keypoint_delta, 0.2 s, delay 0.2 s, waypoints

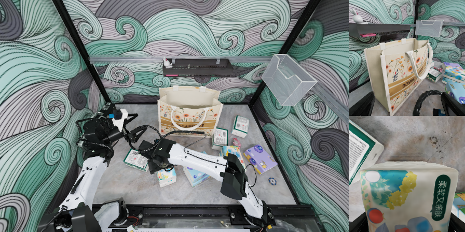R -54 703 265, -5 98 19, 95 -2 32, 93. L -157 497 385, 82 1 57, 57 -2 -82, 93. Camera 802, 0 76 65, 100 0 0

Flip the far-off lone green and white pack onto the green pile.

R504445490494499499503500502 L500500501502499496497500503
